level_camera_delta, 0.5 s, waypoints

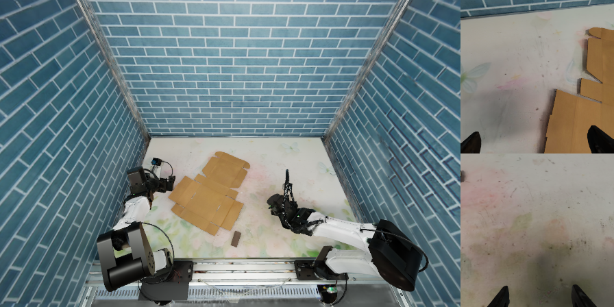R 245 814 389, 12 67 74, 99 2 -17, 54. L -302 754 483, 15 58 80, 99 -2 -17, 92. Camera 888, 1 77 64, 100 -1 0

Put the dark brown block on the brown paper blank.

R444503444486513500499 L504487503504503501500
